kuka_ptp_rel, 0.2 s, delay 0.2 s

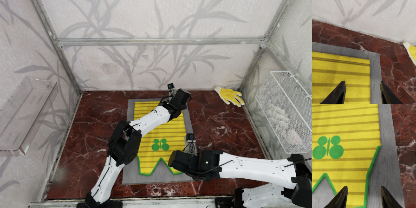R joints 75 76 56 -52 34 67, 176 -74 159, 61 6 -79, 1 -100 -8, 52. L joints -44 130 112 -23 -25 -44, 493 -67 171, 79 -16 -58, 4 -95 32, 51. Camera -145 65 897, 65 -2 -76, -2 -100 0

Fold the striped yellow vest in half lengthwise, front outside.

R: PTP_REL {A1 0.62, A2 0.52, A3 0.22, A4 -0.06, A5 -0.06, A6 0.91}
R: GRIP(50.3)
L: PTP_REL {A1 -0.21, A2 1.42, A3 2.13, A4 -0.75, A5 -0.06, A6 -0.18}
L: GRIP(50.3)
